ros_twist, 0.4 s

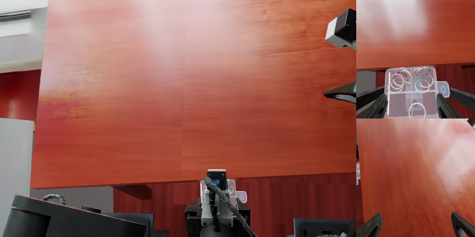R 276 -187 132, 17 70 -70, 97 -25 -2, 93. L 65 7 -4, 64 1 -77, 1 -100 -1, 67. Camera 3 -15 724, 30 14 -94, 4 -99 -13

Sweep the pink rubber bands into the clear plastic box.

right_twist: {linear: {x: 0.000, y: 0.002, z: 0.001}, angular: {x: 0.00, y: 0.00, z: 0.00}}
right_gripper: {position: 0.093}
left_twist: {linear: {x: 0.000, y: 0.000, z: 0.000}, angular: {x: 0.00, y: 0.00, z: 0.00}}
left_gripper: {position: 0.063}
